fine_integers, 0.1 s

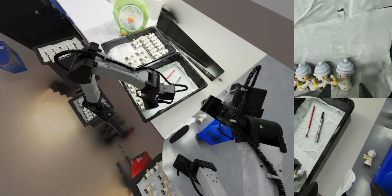R 237 -207 226, 51 30 -81, 10 -95 -29, 70. L 164 56 72, 8 10 -99, -64 -76 -13, 36. Camera -84 -90 721, 38 24 -90, 54 -84 0
23678,-20713,22612,-27242,-297,-7682,7016,16404,5601,7198,-28404,10297,-569,3636

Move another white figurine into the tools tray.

23651,-20708,22592,-27242,-301,-7682,7015,16632,5782,6080,-28882,10513,559,3750
